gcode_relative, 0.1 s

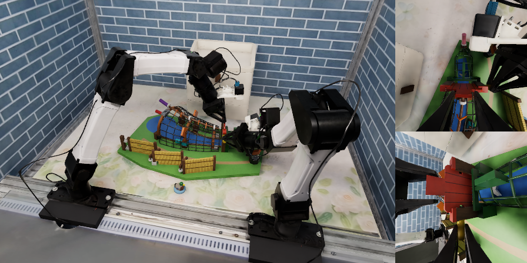R 275 -108 95, 40 81 -43, 7 -50 -86, 11. L 343 -83 141, 7 -49 -87, -99 -15 0, 35. Camera -467 -153 704, 77 15 -62, 20 -98 0

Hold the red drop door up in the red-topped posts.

T1 G91 G1 X0.0 Y0.0 Z0.0 A0.0 B0.0 C0.0 S0.0
T2 G91 G1 X-1.6 Y5.0 Z4.8 A0.3 B0.2 C0.0 S34.8
